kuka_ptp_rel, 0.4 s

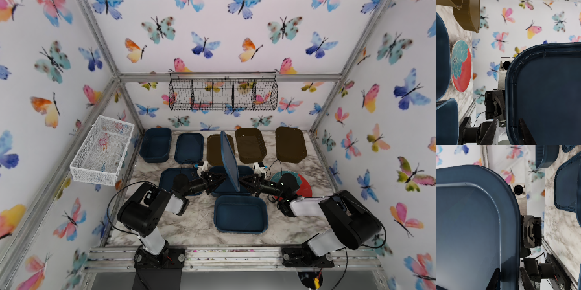R joints 27 89 23 69 -49 96, 259 -33 203, 25 97 3, -5 5 -100, 19. L joints -24 97 23 80 48 -99, 281 41 193, 29 -95 6, 3 7 100, 20. Camera -122 67 906, 64 0 -77, -1 -100 0

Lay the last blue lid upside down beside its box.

R: PTP_REL {A1 0.03, A2 0.46, A3 -0.57, A4 0.04, A5 -0.20, A6 0.59}
R: GRIP(0.0)
L: PTP_REL {A1 -4.01, A2 1.59, A3 1.73, A4 -1.05, A5 -4.21, A6 -0.28}
L: GRIP(20.3)
